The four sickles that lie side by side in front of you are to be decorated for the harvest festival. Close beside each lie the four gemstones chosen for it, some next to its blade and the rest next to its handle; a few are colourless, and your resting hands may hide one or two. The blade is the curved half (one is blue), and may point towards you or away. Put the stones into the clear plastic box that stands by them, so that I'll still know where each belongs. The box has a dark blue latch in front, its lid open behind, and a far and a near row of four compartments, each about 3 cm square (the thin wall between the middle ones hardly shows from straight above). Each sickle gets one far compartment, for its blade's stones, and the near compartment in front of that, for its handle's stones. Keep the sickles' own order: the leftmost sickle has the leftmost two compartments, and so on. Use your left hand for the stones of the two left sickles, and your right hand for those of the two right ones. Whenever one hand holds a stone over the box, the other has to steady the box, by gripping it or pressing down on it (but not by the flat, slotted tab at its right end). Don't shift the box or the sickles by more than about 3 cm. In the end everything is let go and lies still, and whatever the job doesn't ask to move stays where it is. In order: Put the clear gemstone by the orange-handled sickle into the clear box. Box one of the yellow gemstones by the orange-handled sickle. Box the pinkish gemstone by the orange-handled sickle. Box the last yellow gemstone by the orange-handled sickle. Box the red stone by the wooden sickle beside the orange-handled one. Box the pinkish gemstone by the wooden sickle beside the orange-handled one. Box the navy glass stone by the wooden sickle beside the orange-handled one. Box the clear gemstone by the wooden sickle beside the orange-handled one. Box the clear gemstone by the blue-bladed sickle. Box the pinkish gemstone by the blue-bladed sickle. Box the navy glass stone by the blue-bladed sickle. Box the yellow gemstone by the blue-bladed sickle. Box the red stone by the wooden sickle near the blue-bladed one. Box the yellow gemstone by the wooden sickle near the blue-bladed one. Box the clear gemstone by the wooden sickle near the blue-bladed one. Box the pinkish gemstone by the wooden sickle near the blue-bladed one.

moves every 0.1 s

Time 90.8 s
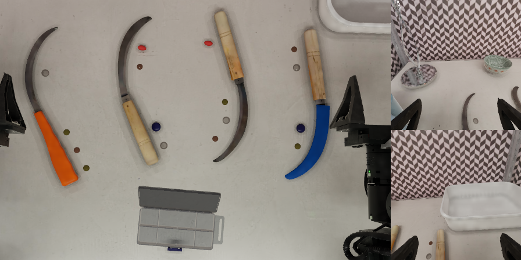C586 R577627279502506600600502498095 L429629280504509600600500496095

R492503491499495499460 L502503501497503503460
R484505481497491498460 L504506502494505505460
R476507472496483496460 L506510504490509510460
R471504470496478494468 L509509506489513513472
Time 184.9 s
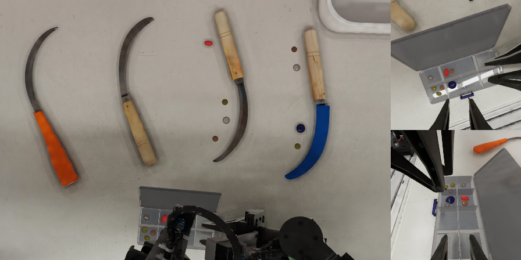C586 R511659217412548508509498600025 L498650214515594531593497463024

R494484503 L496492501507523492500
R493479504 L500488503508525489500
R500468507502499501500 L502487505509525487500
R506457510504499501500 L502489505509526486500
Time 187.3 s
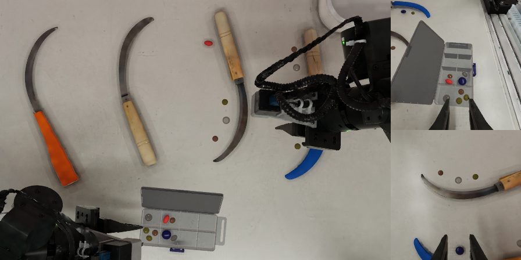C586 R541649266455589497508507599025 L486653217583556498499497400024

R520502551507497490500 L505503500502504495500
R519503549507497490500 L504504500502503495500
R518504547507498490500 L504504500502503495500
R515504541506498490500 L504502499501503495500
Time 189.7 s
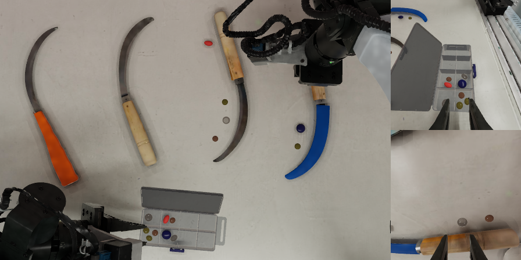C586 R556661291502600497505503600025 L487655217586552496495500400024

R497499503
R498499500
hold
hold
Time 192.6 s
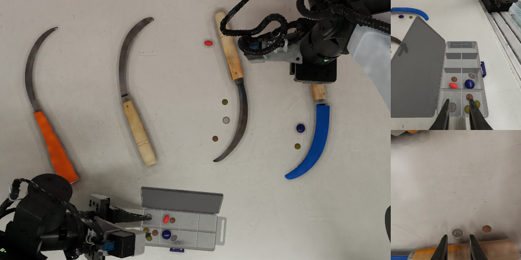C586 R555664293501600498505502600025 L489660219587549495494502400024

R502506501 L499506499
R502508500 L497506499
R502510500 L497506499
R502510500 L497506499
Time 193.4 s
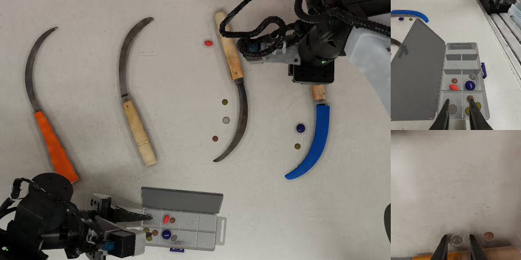C586 R555666293501600498505502600025 L489660219588548495493502400024

hold
hold
R500500500500500500484 L500502500
R500500500500500500484 L500503500
R500494499500502500492 L500503500
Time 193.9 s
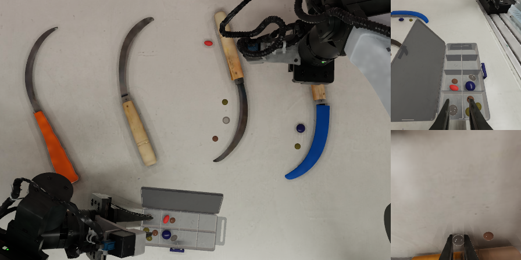C586 R555666293501600498505502600012 L489660219588547495493503400024

R499488498501503501500 L499503500
R496478489501508502500 L499503499
R492468480502513503500 L499503499
R488462470504516503505 L499503499
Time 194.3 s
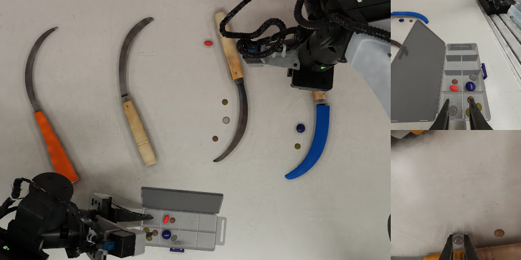C586 R554666290501600496511504599012 L489660220588547495493503400024

R485459467506518504500 L499503499
R483462468508519505500 L499502499
R483469470508520505500 L499502499
R484476470508521505500 L499502499
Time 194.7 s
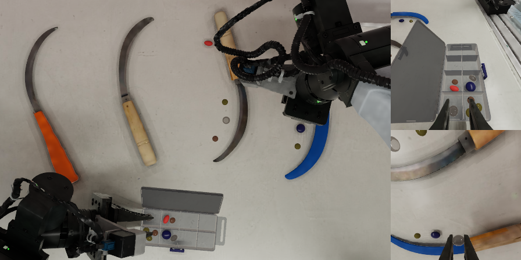C586 R549657275498600498529502596012 L490660220588547495493503400024

R483479470508521505500 L499502499
R483480470509521505500 L499502499
R482480471509522505500 L499502499
R482481472510522505500 L499502499
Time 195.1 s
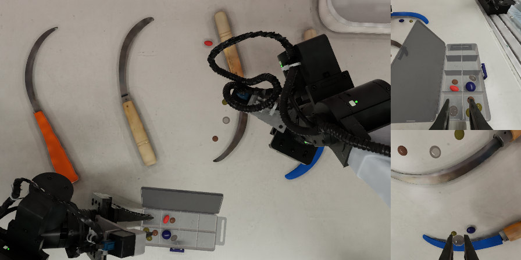C586 R544654262497600502545500589012 L490660220588547495493503400024

R482483472509522505500 L499502499
R483484471509522505500 L499502499
R484485472509523505500 L499502499
R484485472510523504500 L499502499
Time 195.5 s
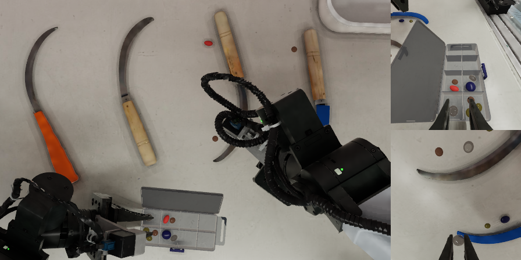C586 R539652250495600505558499581012 L490660220588547495493503400024

R484486473510524504500 L499502499
R483487474509524504500 L499502499
R483488474509525504500
R483489475509525504500
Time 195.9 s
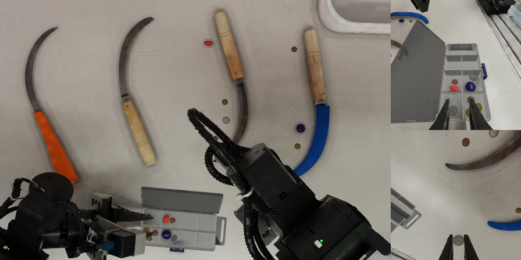C586 R532650235494599510573498568012 L490660220588547495493503400024

R482490474510525505500
R481491476510526505500
R480492477510526505500
R479494480510527505500
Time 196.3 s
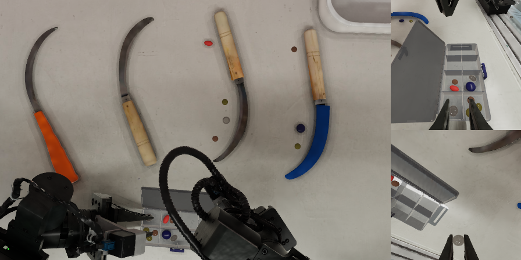C586 R526650224495599514583497556012 L490660220588547495493503400024

R479496481510527505500
R481499485510527506500
R483503490509527505500
R485505497509527505500
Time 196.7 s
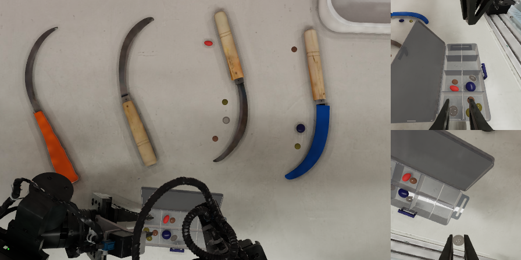C586 R519652214497598519593496536012 L490660220588547495493503400024

R486506501510526505500
R486504506510521506500
R486503509509516506500
R490499512508511505500
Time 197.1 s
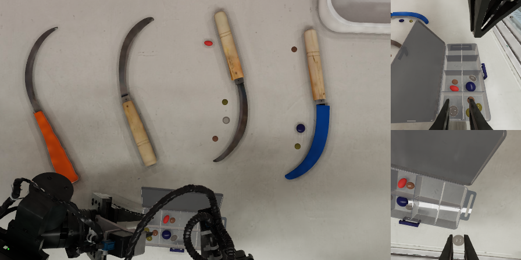C586 R517656211499597522598496519012 L490660220588547495493503400024

R493496513508507504500
R494493512507504504500
R495493511507502503500
R496497510507502502500
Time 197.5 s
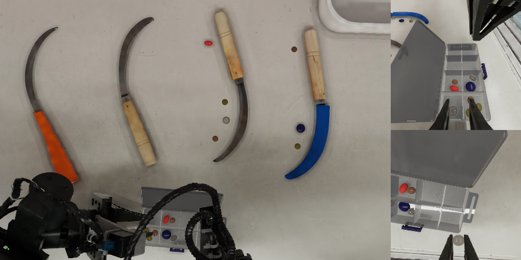C586 R516656212499597523599498515012 L490660220588547495493503400024

R497500510506501502500
R498503508505501502500
R500507507504501501500
R500508507504501500500
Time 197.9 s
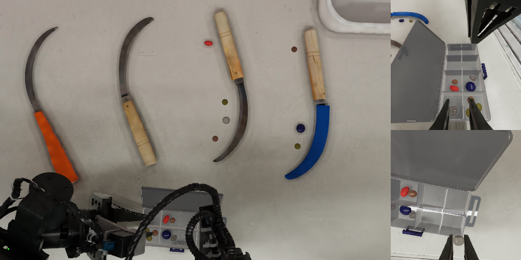C586 R515658213497597525599499515012 L490660220588547495493503400024

R500508507504501500500
R499504507504501501500
R500501507504501501500
R500499507504500501500
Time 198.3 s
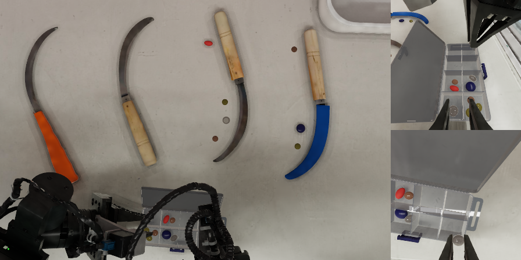C586 R515660213497597525599499515012 L490660220588547495493503400024

R500498507504500500500
R501498506504500500500
R501498505503500500500
R501499504
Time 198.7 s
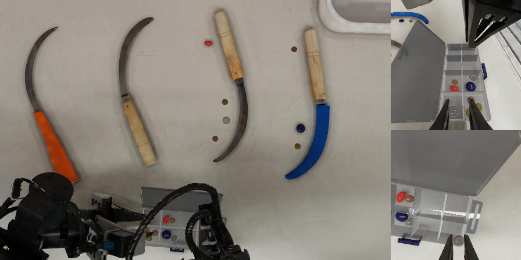C586 R515660214497596528599498514012 L490660220588547495493503400024

R500499502
R500498502
hold
hold
hold
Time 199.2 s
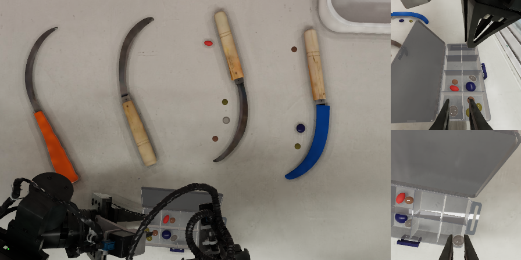C586 R515660214498596529599498514012 L490660220588547495493503400024

R499497500500500500514
R499495500500500500513
R499484500500500501509
R498474500
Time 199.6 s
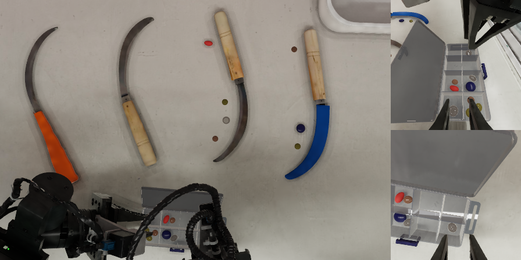C586 R516659214498596529599498514025 L490660220588547495493503400024

R504471508500496501500
R511475516500492500500
R522485524498487497500
R527492526497482495500
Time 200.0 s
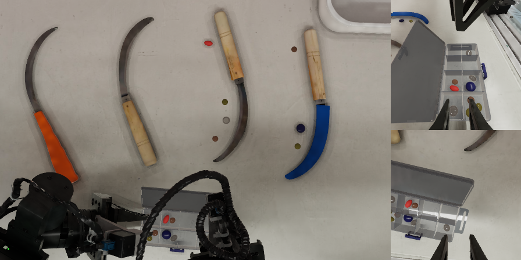C586 R518651219495595530598499518025 L490660220588547495493503400024

R529499524495477494500
R529502521494474495500
R526501521494472496500
R522500522495471497500
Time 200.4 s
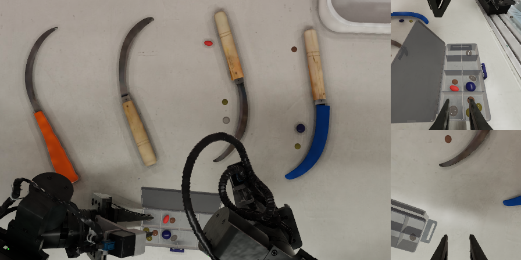C586 R530651230497596526594493534025 L490660220588547495493503400024

R518500524495470498500
R516501526495470499500
R513500528495470499500
R510499531496470500500
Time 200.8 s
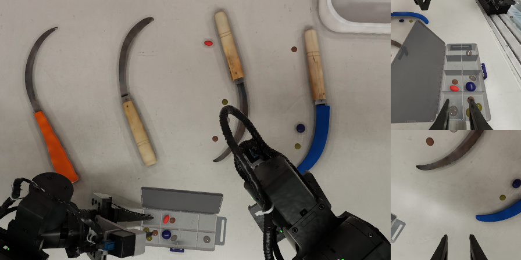C586 R540651240497598521582490556025 L490660220588547495493503400024

R505498535496470501500
R504498537496470501500
R503498538496471501500
R503499537496471501500
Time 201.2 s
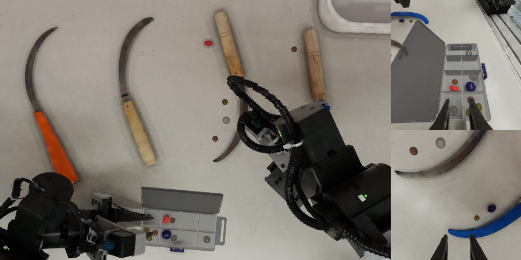C586 R545651253496598517566490574025 L490660220588547495493503400024

R503500536495471501500
R503500536495472501500
R502501536495472500500
R501501535494473500500
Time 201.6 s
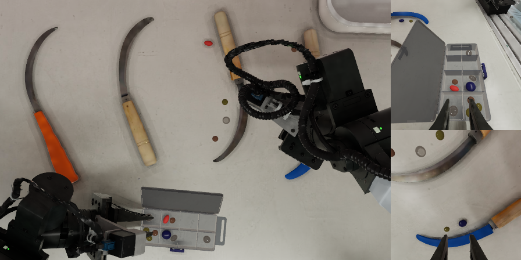C586 R549651266496599514546490588025 L490660220588547495493503400024

R501502535494473501500
R501503534494474501500
R502505533493474501500
R501506532493474500500
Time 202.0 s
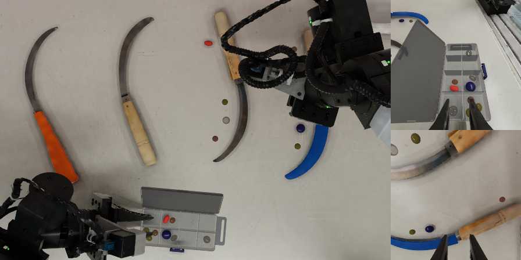C586 R551651279497599512527490596025 L490660220588547495493503400024

R501508532492475500500
R501510530492475500500
R502512528492475500500
R503515524491476500500
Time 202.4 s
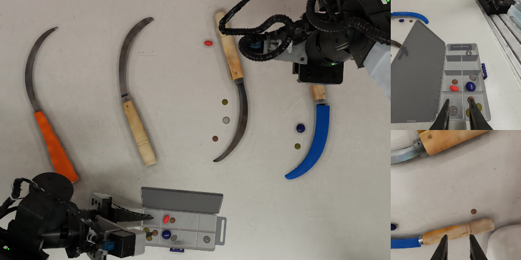C586 R552652293498600509504491600025 L490660220588547495493503400024

R503517517491476499500
R503518513491476499500
R502519506491476498500
R502519504491476498500
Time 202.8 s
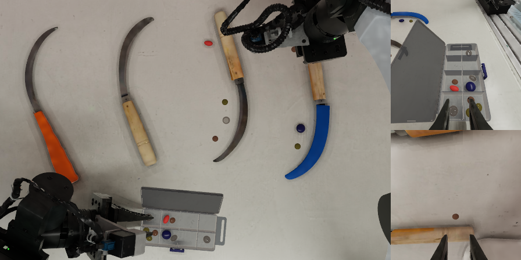C586 R553656302500600505478495597025 L490660220588547495493503400024

R502519499492481499500
R501519496492485500500
R501518494493491500500
R500517496494495501500
